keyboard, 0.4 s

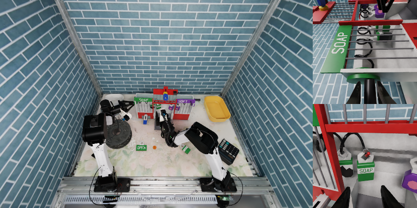R 35 765 564, -20 0 98, 98 -1 20, 47. L -167 720 604, 90 0 43, 0 100 0, 25. Camera 893, 1 77 64, 100 -1 0

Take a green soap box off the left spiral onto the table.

R> a5 f3 w26 L> x1
